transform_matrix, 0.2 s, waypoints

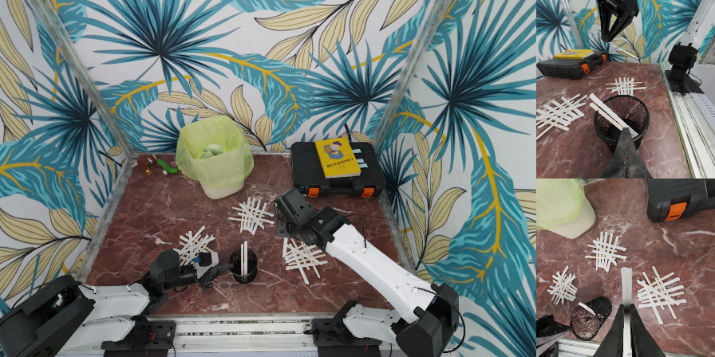R 258 -136 197, 50 16 -85, -5 -98 -21, 7. L 165 45 106, 25 -94 -21, -97 -25 -3, 0. Camera -95 -62 877, 62 -2 -79, -2 -100 1
right matrix: 0.865 -0.045 0.500 0.258 -0.141 -0.978 0.156 -0.136 0.482 -0.206 -0.852 0.197; gripper: 0.007
left matrix: 0.028 -0.967 0.253 0.165 -0.214 -0.253 -0.943 0.045 0.976 -0.028 -0.214 0.106; gripper: 0.000

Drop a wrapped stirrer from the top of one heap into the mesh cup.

right matrix: 0.774 0.066 0.630 0.257 -0.092 -0.972 0.214 -0.109 0.627 -0.224 -0.746 0.213; gripper: 0.000
left matrix: 0.063 -0.966 0.253 0.163 -0.251 -0.260 -0.932 0.049 0.966 -0.005 -0.258 0.093
